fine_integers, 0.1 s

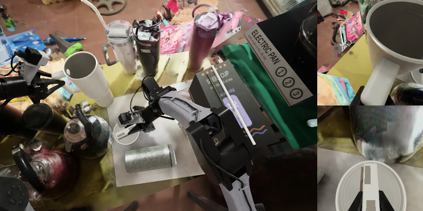R 365 78 30, -24 79 -56, 96 28 -1, 24. L 513 262 204, 44 -65 -62, -82 -57 2, 23. Camera 179 -19 680, 38 -4 -92, -16 -99 -2
36460,7815,3005,-13516,-18044,-7127,2409,51272,26242,20424,22281,-11543,10610,2306

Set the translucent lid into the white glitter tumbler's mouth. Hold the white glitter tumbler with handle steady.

37099,6619,6737,-14298,-17574,-7616,0,51250,26239,20420,22282,-11535,10597,1594
